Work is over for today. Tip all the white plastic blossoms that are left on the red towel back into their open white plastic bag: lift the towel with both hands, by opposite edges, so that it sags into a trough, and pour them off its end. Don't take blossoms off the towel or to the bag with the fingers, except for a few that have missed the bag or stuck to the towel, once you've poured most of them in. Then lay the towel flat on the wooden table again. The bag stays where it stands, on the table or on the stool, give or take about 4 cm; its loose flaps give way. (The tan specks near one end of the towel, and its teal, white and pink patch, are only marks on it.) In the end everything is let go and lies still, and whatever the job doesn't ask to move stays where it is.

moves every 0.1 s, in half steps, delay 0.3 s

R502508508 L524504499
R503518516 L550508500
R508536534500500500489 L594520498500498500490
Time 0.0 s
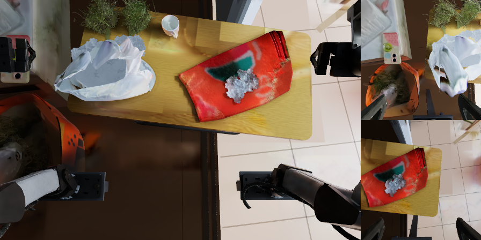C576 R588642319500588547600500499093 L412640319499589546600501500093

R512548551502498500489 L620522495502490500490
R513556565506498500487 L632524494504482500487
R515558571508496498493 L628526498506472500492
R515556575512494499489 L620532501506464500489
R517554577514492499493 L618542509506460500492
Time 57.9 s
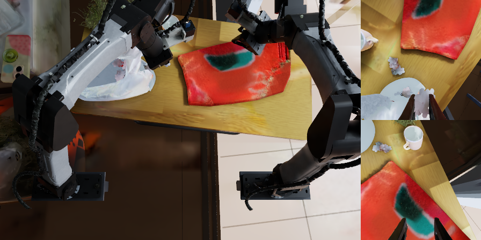C576 R542685357450579534547491588037 L491680335528595510548496412019

R408536488494460502500 L393480523514444497500
R415542486494466502500 L395484523514446497500
R418546488492470502500 L397486523516448499500
R422552490492474504500 L409498526516454499500
R426556493492478504500 L419510526516458499500
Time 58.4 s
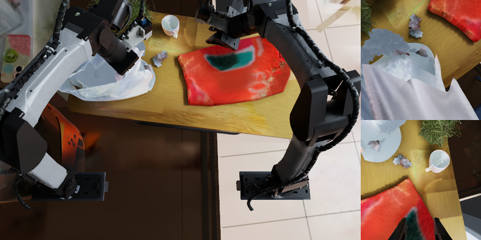C576 R520687358442579519519490598037 L465680331518597515576496436019

R430562491494482502500 L437528529516468499500
R430562495496486502500 L451542532516476499500
R430560501498488504500 L470554537518486497500
R432560507498490504500 L482562541522492497500
R444554509498492504500 L490554546524494497500
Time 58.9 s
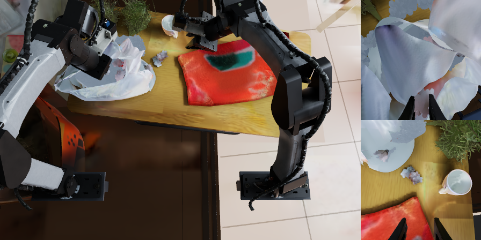C576 R507695357441580510507493599037 L449685329513598517589496455019

R452550508498494504500 L496546550524496497500
R466538504 L498526554524498497500
R476532503 L498518550520498497500
R484524501 L498510544518498497500
R490522502 L498504540514498499500
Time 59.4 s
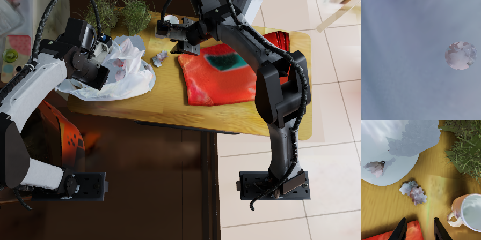C576 R496703357439579506500492600037 L445699328512598518591497459019

R494522502 L500502536514500499500
R494524500 L500500534512500499500
R496524500 L501500532512500499500
R496522498 L501500530512500499500
R496512498 L499498528510500498500
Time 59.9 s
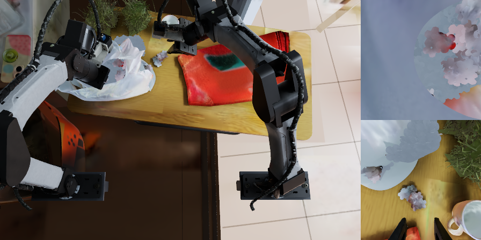C576 R494703358439579507500491600037 L445701330512597521591497460019

R496502498 L499498520508500500500
R496496498 L499498512
R498496498 L502498506
hold
hold
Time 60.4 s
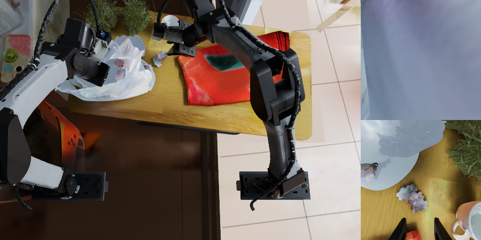C576 R493707358439579505500493600037 L445701333513596525592498460019

hold
hold
L502500498500500500524
L500500498498500500524
L500500498500500500513
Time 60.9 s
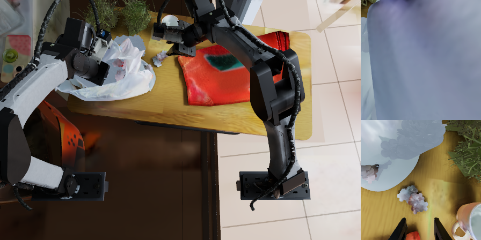C576 R493706358438579505500494600037 L445701334512596526592499460019

hold
hold
hold
R500504500 L498482498
R498510500 L498462498
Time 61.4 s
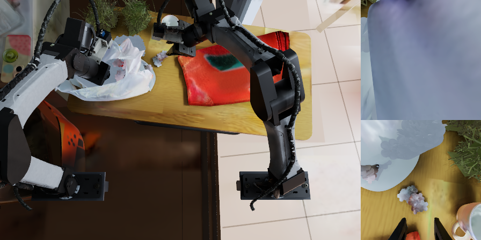C576 R493706358438579505500494600037 L445701334512596526592499460042

R498522500 L496422500
R496534498 L496384504
R496546496 L490364502
R494554492 L478364491502498498500
R492556494 L457382482498494498505
R492554494 L441398477496490498505
R490548496 L421412476498488498510
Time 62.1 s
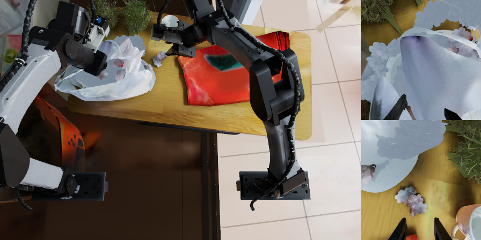C576 R492708358438578506500492600037 L445685337512595528592500460042

R490546498 L413418480502486496508
R490542498 L403424482506484494512
R492540498 L401424485508484494508
R494534498 L406428490510486492511
R498528500 L414430492512490493507
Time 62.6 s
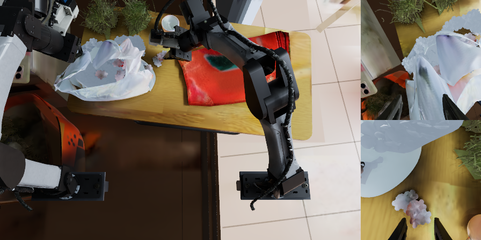C576 R490715357437578505499492600037 L427667337508595531596501472057

R500522500 L442446493510494492506
R502520500 L464462494506498494500
R502520500 L492478496502504494500
R502520500 L502488498500504494500
R504520500 L504494498500504494500
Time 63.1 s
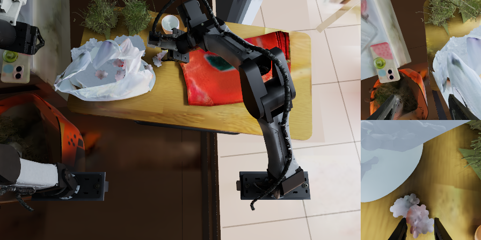C576 R488717357437578505499493600037 L409657337505593537599502483069

R504518500 L504494500502502494500
R504512500 L504490502502502494500
R504508502 L504490502502502494500
R504508500 L504492502
R504506500 L502496500
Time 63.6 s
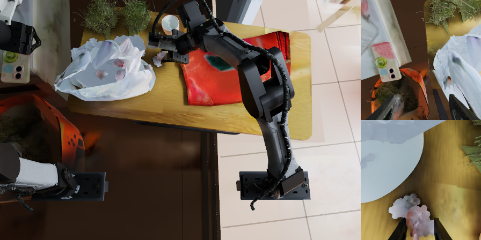C576 R488718357437578505499494600037 L408656336506593537598501482070

R504506500
R504506500
R502506500
R502506500
R502506500
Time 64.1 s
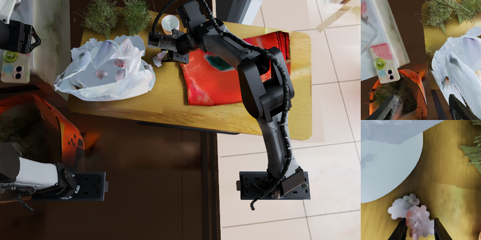C576 R488718357437578505500493600037 L409655336509592537598498481070

R502506500
R502506498
R502506498
R502504498
R502504498498500498495
R502504498498500498495
R502504498498500498494
R502504498500500498494
R502504500500500498494
R502504500498500498494
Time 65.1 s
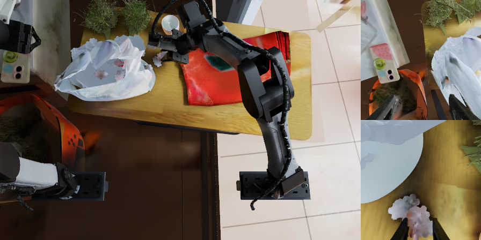C576 R488718357438578505500493600032 L409655336509592537598498481070

R504502500500500498494
R504502500498500498494
R504502498498500498494
R504502498498500498495
R504502498500500500495
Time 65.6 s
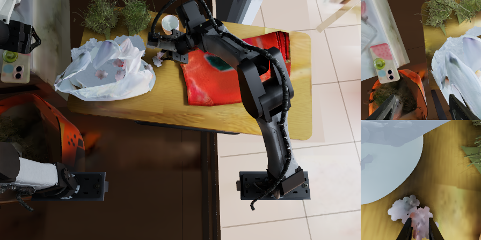C576 R488718357438578505500493600023 L409655336509592537598498481070

R504502498500500500507
R504502498
R504502498
R504502498
R502502498
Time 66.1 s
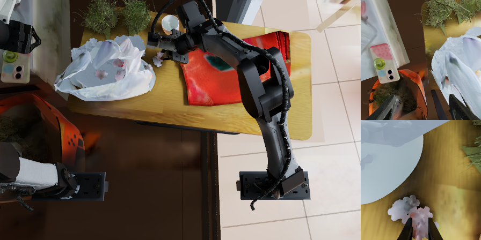C576 R488718357438578505499493600022 L409655336509592537598498481070

R504490496
R504478496
R506444496498504500500
R508410494
R508372494500506500500
R504340494500508504500
R484314499506514510500
R470308499507520514500
R450326490505530516500
R431346477501538516500
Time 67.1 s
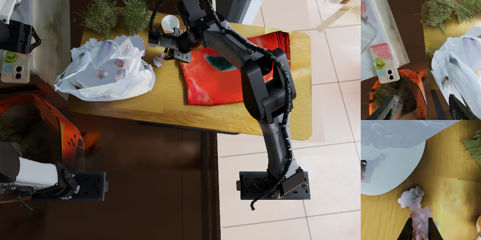C576 R491709356444583504504498600022 L409655336509592537598498481070

R411370468499542516500
R403378470499544516500
R395392471501542518500
R391400475503540520500
R395430475503536518500
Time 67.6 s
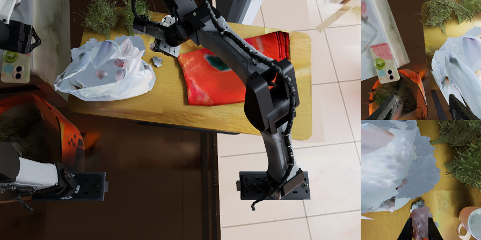C576 R482695352446583512521499598022 L409655336509592537598498481070

R399458477501534516500
R415496484501528514500
R426512493501522514500
R444520503503516518500
R453524512507512520500
